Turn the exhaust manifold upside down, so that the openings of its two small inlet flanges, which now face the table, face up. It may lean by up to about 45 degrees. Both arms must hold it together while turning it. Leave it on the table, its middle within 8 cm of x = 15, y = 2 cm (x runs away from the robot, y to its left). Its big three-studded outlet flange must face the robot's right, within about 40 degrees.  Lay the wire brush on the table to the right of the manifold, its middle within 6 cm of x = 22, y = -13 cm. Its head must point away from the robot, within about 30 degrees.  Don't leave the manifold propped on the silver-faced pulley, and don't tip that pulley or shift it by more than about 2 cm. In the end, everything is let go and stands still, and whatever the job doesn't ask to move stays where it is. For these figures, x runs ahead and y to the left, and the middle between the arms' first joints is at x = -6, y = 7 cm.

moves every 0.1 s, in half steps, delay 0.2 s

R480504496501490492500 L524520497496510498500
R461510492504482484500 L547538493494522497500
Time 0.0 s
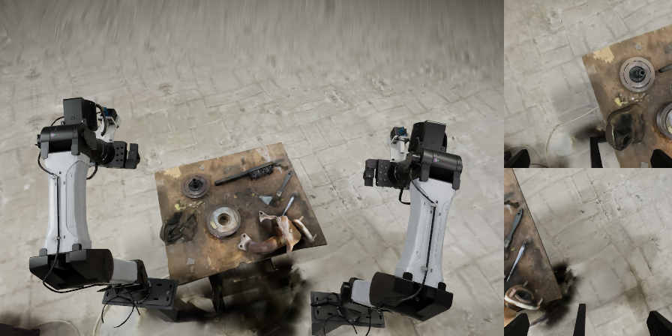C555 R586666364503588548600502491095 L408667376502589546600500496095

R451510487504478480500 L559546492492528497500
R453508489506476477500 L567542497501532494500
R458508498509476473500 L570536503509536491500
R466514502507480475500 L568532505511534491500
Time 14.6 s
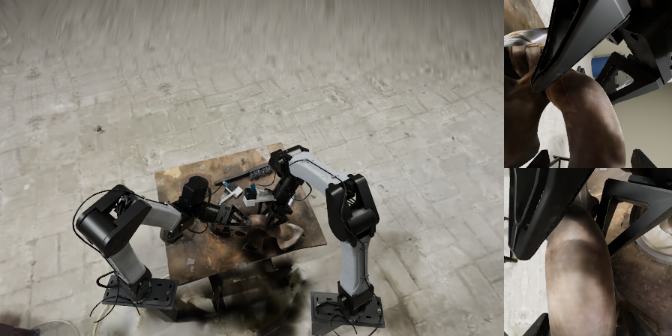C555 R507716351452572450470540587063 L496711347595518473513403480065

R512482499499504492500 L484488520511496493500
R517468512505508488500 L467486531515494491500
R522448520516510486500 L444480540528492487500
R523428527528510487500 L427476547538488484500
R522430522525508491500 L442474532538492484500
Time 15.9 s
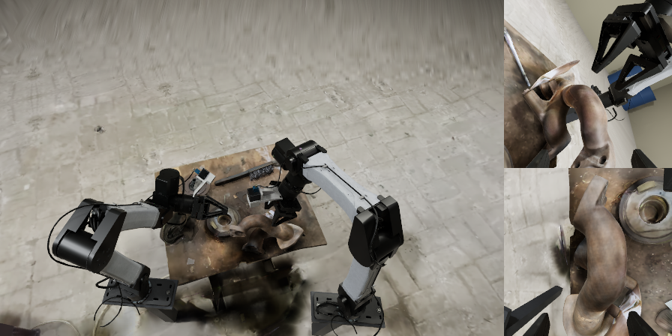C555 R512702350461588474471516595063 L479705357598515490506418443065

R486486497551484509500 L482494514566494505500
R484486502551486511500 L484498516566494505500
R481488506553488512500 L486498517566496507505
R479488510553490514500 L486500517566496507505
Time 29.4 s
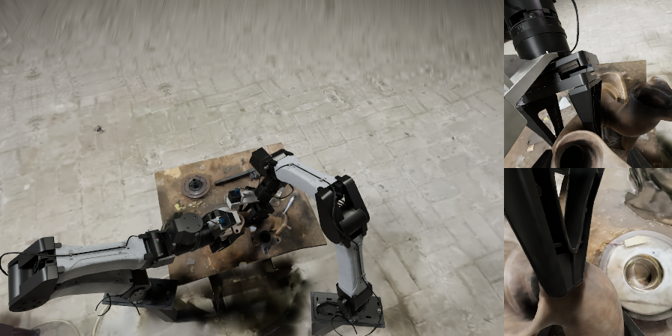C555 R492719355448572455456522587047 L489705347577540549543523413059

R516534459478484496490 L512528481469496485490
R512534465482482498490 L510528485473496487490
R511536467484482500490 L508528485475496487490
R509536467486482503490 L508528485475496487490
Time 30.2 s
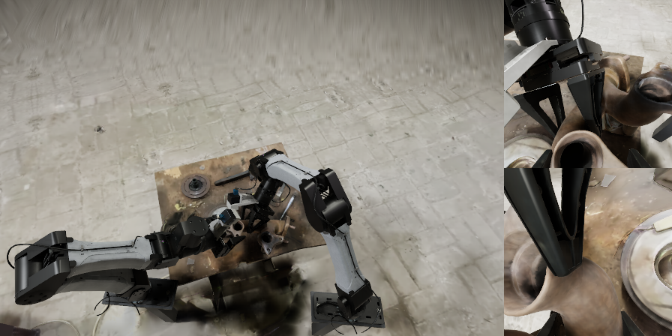C555 R494725352455566440458544579047 L489712345576546547551503414058

R503526472497482508490 L505516486487500493490
R503526470497482508490 L505516486487500493490
R503526470497482508490 L505516486487502493490
R503526472497482508490 L505514486487502493490
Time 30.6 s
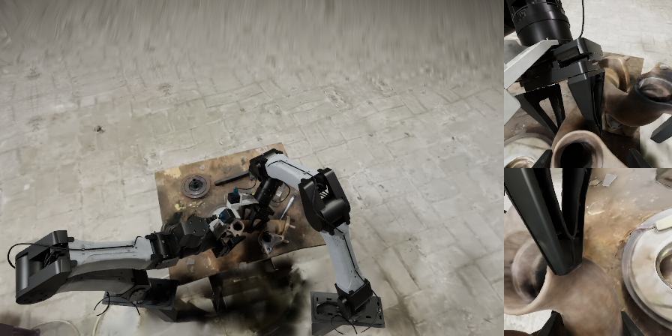C555 R494726352455565439457545579047 L489712345576545547552502415058

R503526472497482508490 L505512486487502493490
R503526472497482508490 L505514486486502495490
R503526472497484508490 L505512486486502495490
R503526472499484508490 L505512486488502495490
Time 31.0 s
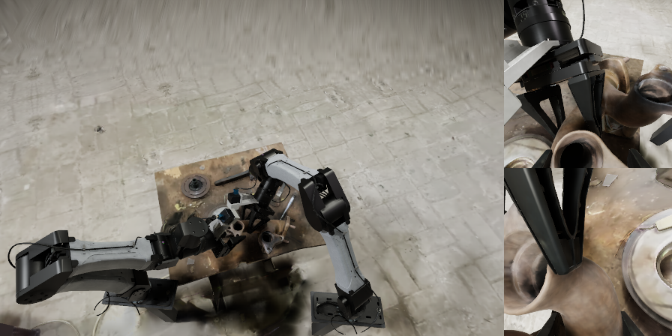C555 R494726352455565438457545578047 L489712345576544547552501415058

R503526472499484508490 L505512486488502497490
R501512486500492504508 L503504494494502499508
R498498502502500500500 L498496500502500502500
R498500500502500500517 L500498500500500502529
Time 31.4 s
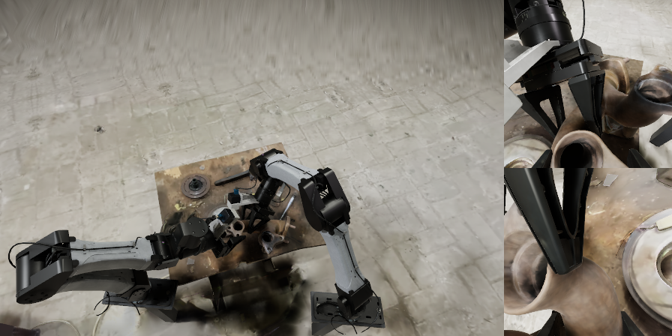C555 R494726352455564438457545578047 L489712345576544547552501415058

R498500500500500498516 L500502500500502504528
R502500496497504494510 L497502506504498504515
R507498489489506489500 L492494519508492503500
R507500489487508487500 L492494519508490503500
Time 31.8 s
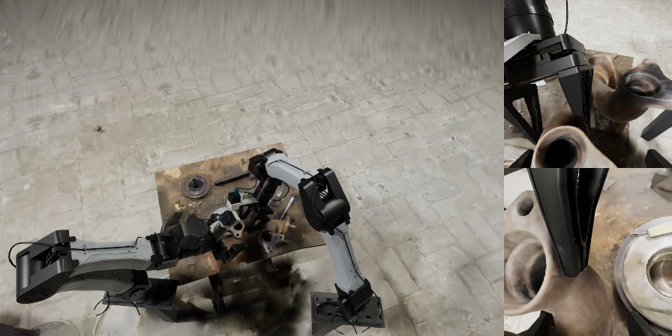C555 R493726353453565440452538579063 L490713343578546542549497413086

R507500489487510487500 L492494519508492503500
R512484501486516484500 L490482515508490503500
R516468516486522484500 L491470513508490503500
R517454534482532480500 L487454507508492501500
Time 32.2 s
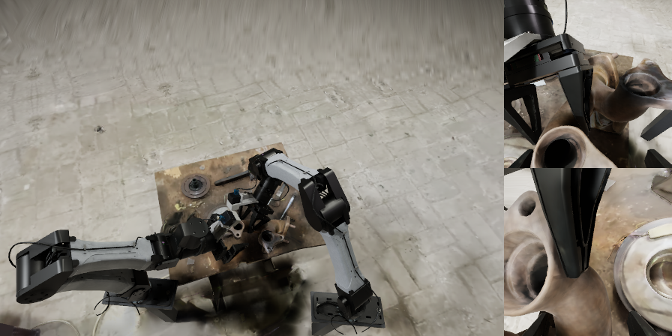C555 R493726353454566441452537579063 L490713343578546542549497413086

R522448544477544473500 L486444503506494499500
R521460546473552467500 L480454502506494501500
R520476536466554462500 L478468502504496504500
R514492522460552458500 L478482502501498508500
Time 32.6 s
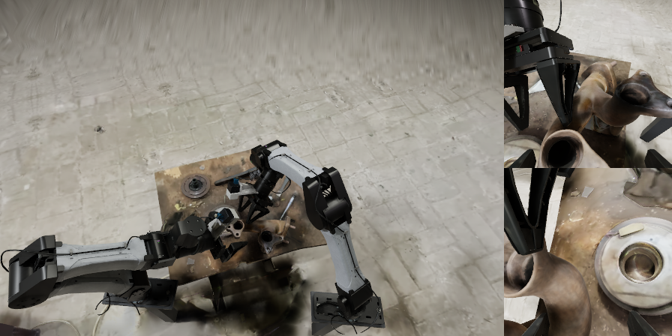C555 R492720362449568448463537585064 L489707342579544543549498413086

R510502519460554458500 L478486502501498508500
R510508515460554458500 L481484504501500508500
R510512517460556458500 L481482506501500508500
R507512525464556460500 L481482508501500508500
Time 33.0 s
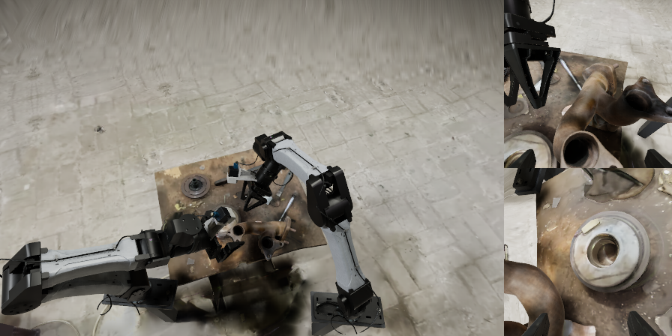C555 R492718369446571455488547588064 L487704341578547541548498412086

R507516529466558460500 L481482508503502506500
R509518529468558462500 L481482508503502506500
R509518529468560462500 L481482508503502508500
R507518529469560465494 L483480506501502508500
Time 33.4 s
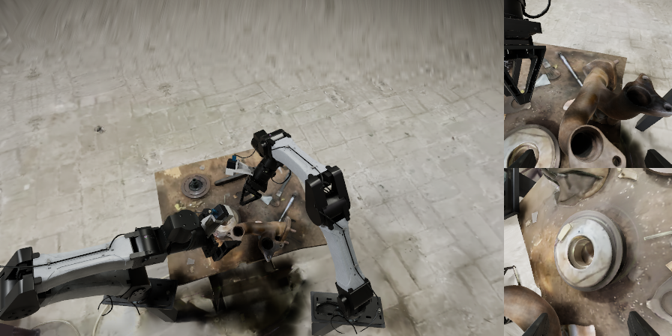C555 R491719375447575461515554583064 L484703341577550539547497412086

R507518529469560465494 L483480508501502506500
R507518529469562467493 L481482508501502506500
R507518529471562469500 L481482508501502508500
R507518527471562471494 L481480506503502508500
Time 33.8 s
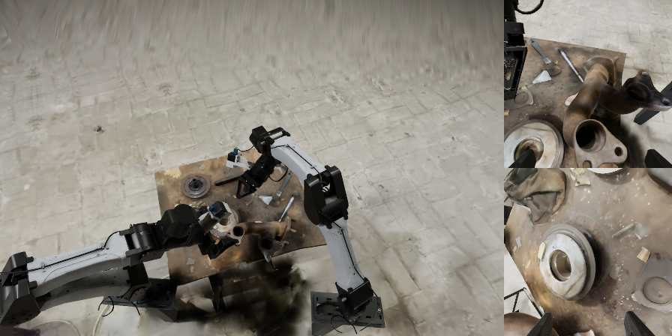C555 R490721381447579468542556571057 L482701341576554537546496411086

R507518527473562471495 L481480506503502506500
R507518527473562473493 L479484506501502508500
R507518525473562473500 L477484508501502508500
R508518523472562475494 L479480506501502506500
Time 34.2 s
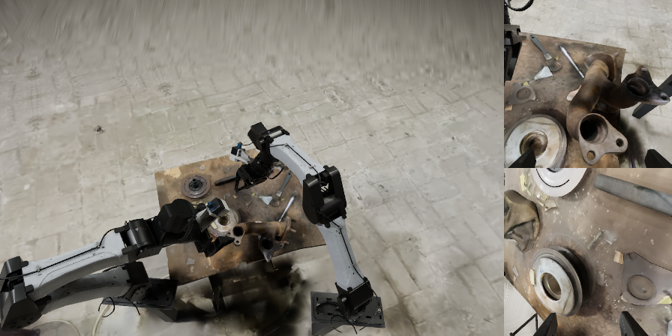C555 R489722387449583476564555554050 L480699341574557535545496411086

R508518523474564475500 L479482504501502506500
R508518523474564477494 L480482502501502506500
R508518523476564477500 L479480504501500506500
R508518523476564479500 L477480504503500506500
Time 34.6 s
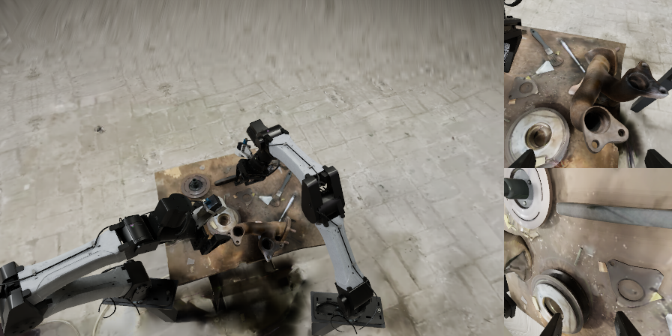C555 R489723393451586484580552530042 L478697342573560532544494411086

R508518519476564479500 L477482504503500506500
R506518517476564481500 L476482502503502506500
R505518515478564482500 L476482502501502506500
R505518513478564482500 L476482500
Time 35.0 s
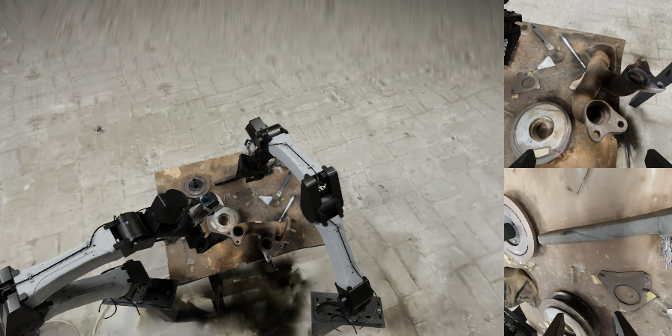C555 R489724398454588491588547504040 L475695341571563531544494411086

R505516513480564482500 L478484498504500504500
R507516513480566484500 L478484496
R509518511482566484500 L478484496
R511518511482566484500 L476482498
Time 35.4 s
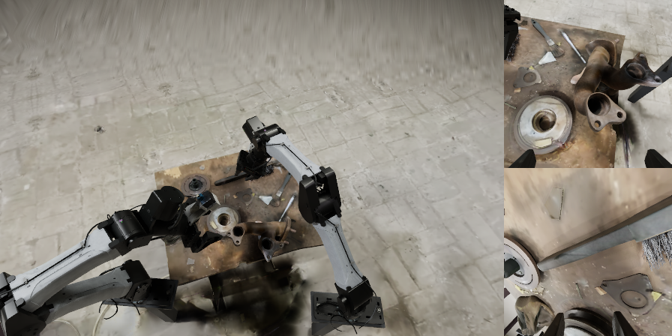C555 R489725401458591498588541478040 L472694341570565529544493410086

R509520511482566484500 L476484498
R509520509484566484500 L476484498506498501500
R511520507484566484500 L478484496508498499500
R514520503486568484500 L478486496508498497500
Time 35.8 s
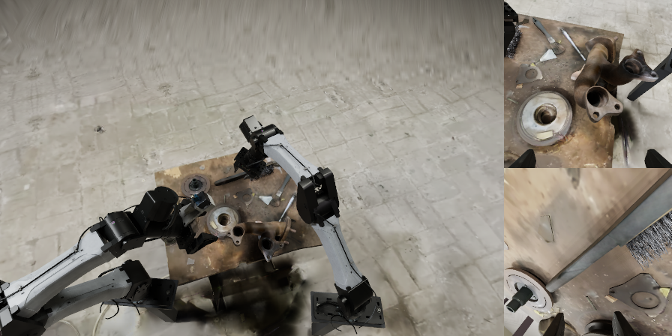C555 R488725404462592505580536453040 L469692339570565530544493411086

R514520505488566485500 L478488496511496495500
R514518501489552487500 L484492500509496495500
R514518501491552487500 L484500500511494493500
R514518503493556487500 L482508500511490489500
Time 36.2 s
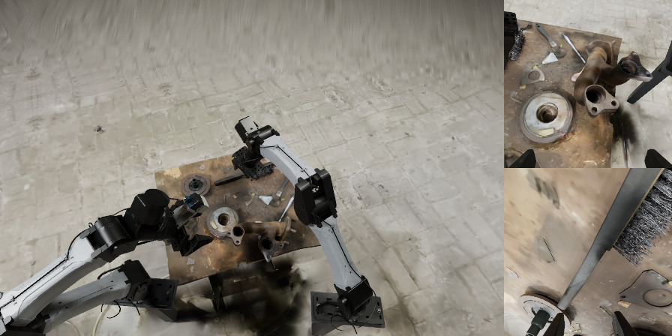C555 R488726406468594511567530432040 L467689337573561532544494411086

R514518505495560485500 L484506502514486477500
R513516507500560484500 L487496507519480468500
R514516503499546486500 L495490514517482474500
R518514500497534488500 L498486518512486483500
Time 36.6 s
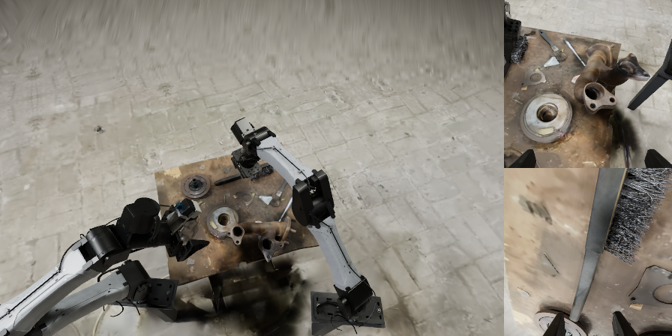C555 R487727408474595517551528419040 L464690335576555535546494411086

R520514498495524489500 L499484526509488491500
R521514496495518491500 L500490524507488495500
R521516492493514491500 L498494522506490497500
R521518488493512491500 L498498518506492499500
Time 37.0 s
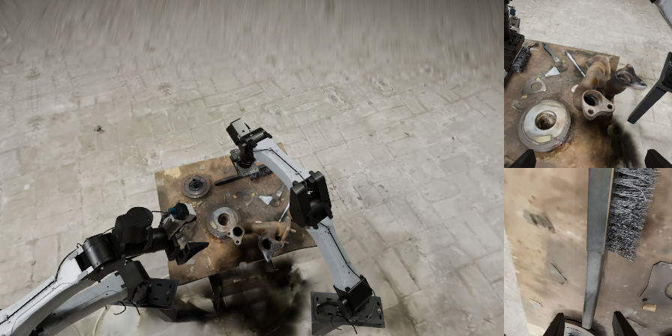C555 R487727409478595522542529414040 L464690334579547539547493412086

R519516488493508491500 L499500514506494499500
R515516490493506493500 L497500510504494500500
R511514489495502493500 L497498508
R507512493 L498496504
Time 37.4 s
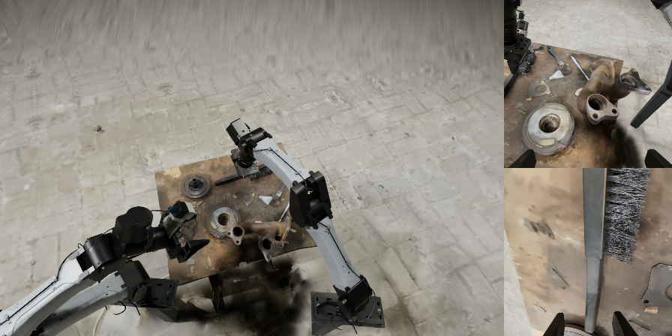C555 R488727409481596522538528412040 L464689336579545542549494413086

R503508494 L500498500
R500504496
hold
hold
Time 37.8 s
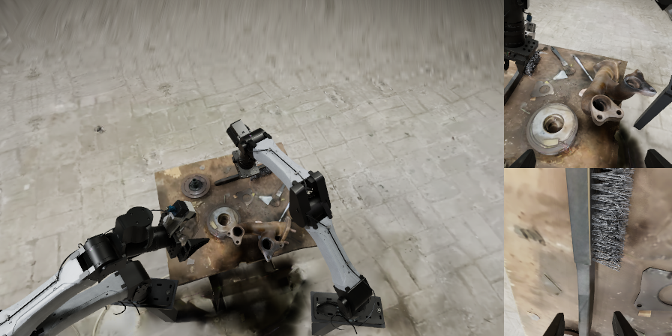C555 R489729408483596521538526411040 L464689337578545543551495414086

hold
R490512503
R479526506
R477538510
R476536516
R480520520506500505500
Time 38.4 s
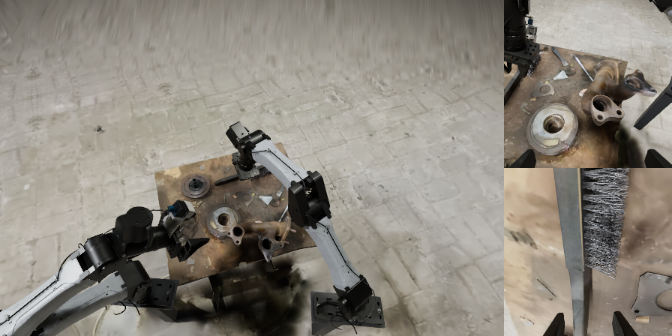C555 R489732407485597518539523411040 L464689337578545543551495414086

R484508522507502507500
R486504519505502507500
R486500519507502507500
R486500519505502507500
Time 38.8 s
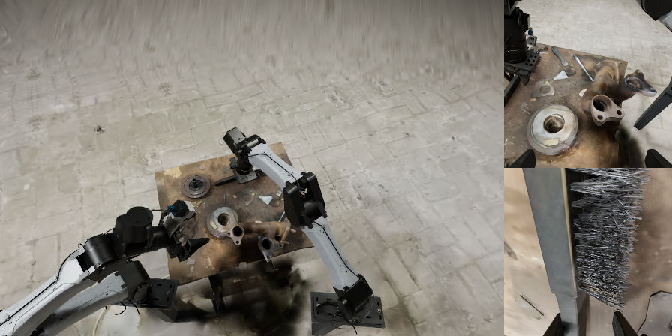C555 R488738408486597517539522411040 L464689337578545543551495414086

R486504519506500505500
R488510517506500505500
R488506517506500505500
R489504513504500504500
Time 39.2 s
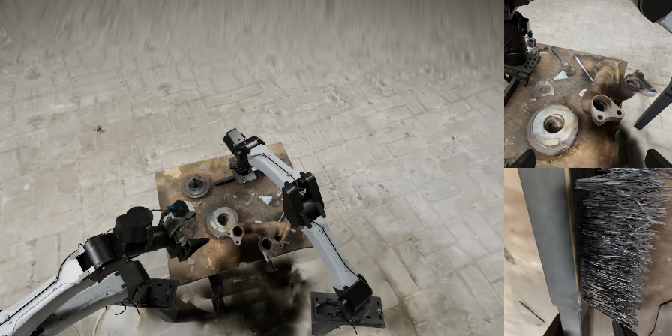C555 R487740409485597518539522411039 L464689337578545543551495414086

R491504511
R491504511
R493504511
R493504509
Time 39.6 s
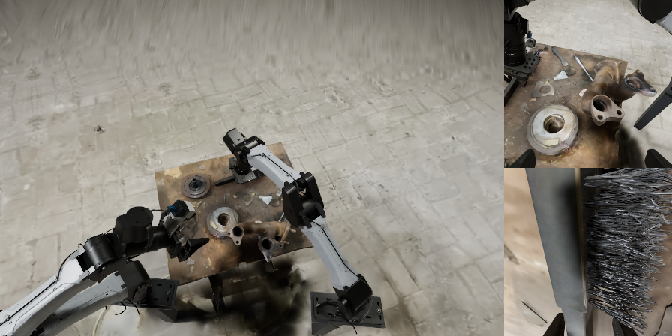C555 R486740409485597519539523411039 L464689337578545543551495414086

R493504509
R493504507502502502461
R495504508502500502461
R498500504502500502483
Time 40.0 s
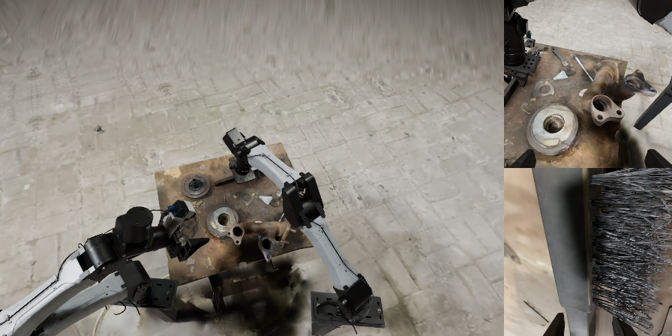C555 R486740410484597519539524411028 L464689337578545543551495414086

R500506500500500500488
R500506498500500500488
R500506498500500500488
R500506498
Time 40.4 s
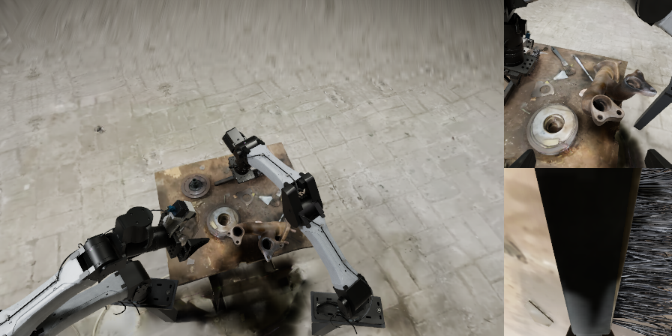C555 R485740411483597520538525411013 L464689337578545543551495414086

R500506498
R500506498
R500506498
R500506498
R500506498
R500506498
R502506498
R506484497
R511464493
R530434481498490498490
R547402469496480498490
R570378445494464495490
R561380458500470500490
R565366456504464502490
R559376456506460505490
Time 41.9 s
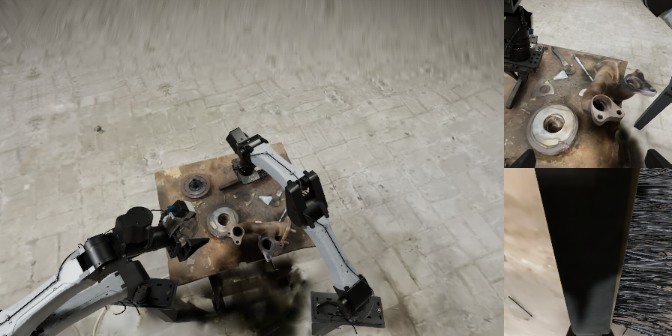C555 R491737405486598513546518413013 L464689337578545543551495414086

R564392442502456502490
R564400442502458500490
R564408442502458500490
R564412440502456502490
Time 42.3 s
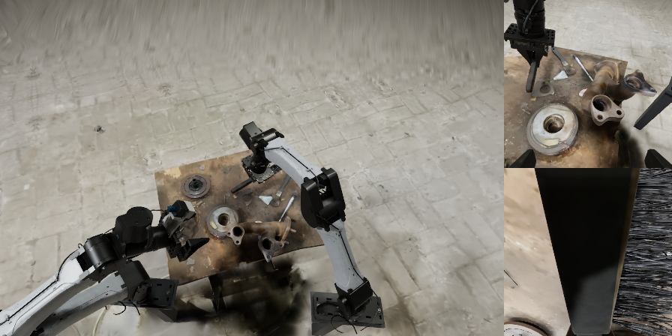C555 R501726398485598509560516422013 L464689337578545543551495414086

R563418440502458502490
R565424438502458502490
R567428437502456502490
R561434438502458502490
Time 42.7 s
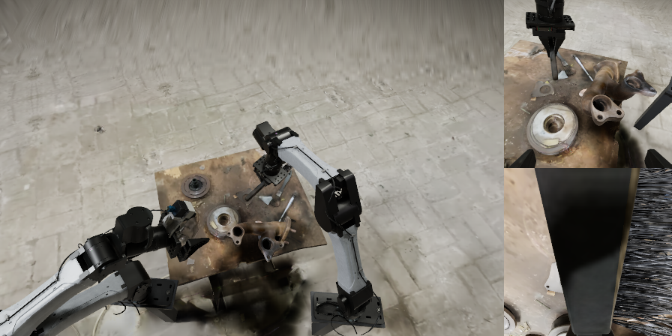C555 R511720391486599503574513433013 L464689337578545543551495414086

R563438436502456502490
R563442434502456502490
R557448438502460502490
R559454436502458502490
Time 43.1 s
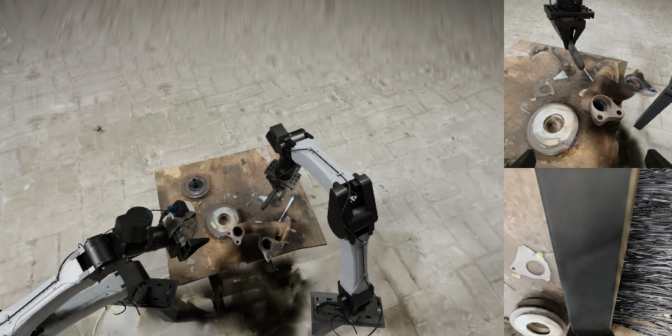C555 R521716382487599498585510448013 L464689337578545543551495414086

R561460432502456500490
R557464438502460502490
R559470436502458500490
R559480438502456500490
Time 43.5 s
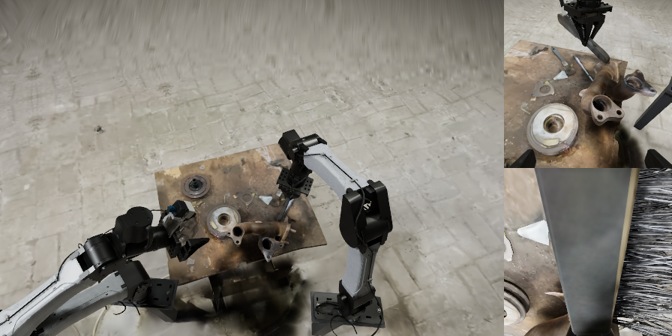C555 R530715373489599493593507464013 L464689337578545543551495414086

R554484441502460500490
R552496447504460500490
R552508449504458500490
R549516451506460501490
